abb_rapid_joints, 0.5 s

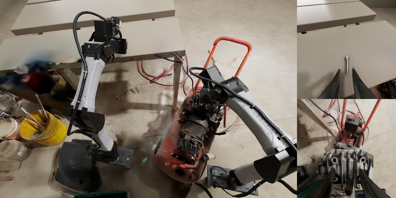R joints 34 93 92 -70 15 34, 319 -145 673, 40 -3 -91, -4 -100 2, 56. L joints -1 100 119 -56 0 0, 474 303 835, 81 0 -58, -1 -100 0, 26. Camera -86 8 1343, 47 18 -87, 20 -98 -9
T_ROB_R: MoveAbsJ [34.0,93.2,91.8,-70.1,15.0,34.0], vmax, fine, tool0;
T_ROB_R: g_MoveTo 55.6;
T_ROB_L: MoveAbsJ [-1.3,100.1,119.3,-55.5,0.0,-0.3], vmax, fine, tool0;
T_ROB_L: g_MoveTo 25.5;

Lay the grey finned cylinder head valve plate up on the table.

T_ROB_R: MoveAbsJ [34.1,92.2,90.7,-70.0,15.3,34.0], vmax, fine, tool0;
T_ROB_R: g_MoveTo 55.4;
T_ROB_L: MoveAbsJ [-1.4,100.7,121.6,-55.6,0.3,-0.2], vmax, fine, tool0;
T_ROB_L: g_MoveTo 25.9;
